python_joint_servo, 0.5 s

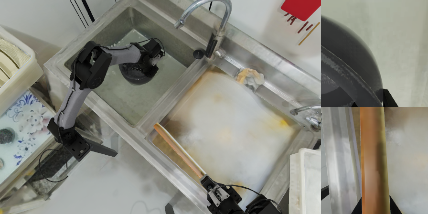R joints -10 73 48 -53 -32 -91, 244 -254 175, 24 51 -83, 97 -15 19, 25. L joints -1 143 102 -37 3 -4, 502 291 -13, 19 -5 -98, 2 -100 5, 23. Camera 165 -77 901, 24 21 -95, 66 -75 0
right.servo_j([-0.171, 1.271, 0.829, -0.933, -0.561, -1.590])
right.gripper.move(0.025)
left.servo_j([-0.020, 2.503, 1.780, -0.640, 0.051, -0.065])
left.gripper.move(0.023)

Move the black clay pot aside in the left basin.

right.servo_j([-0.163, 1.266, 0.849, -0.845, -0.564, -1.559])
right.gripper.move(0.000)
left.servo_j([-0.014, 2.539, 1.789, -0.664, 0.037, -0.047])
left.gripper.move(0.000)
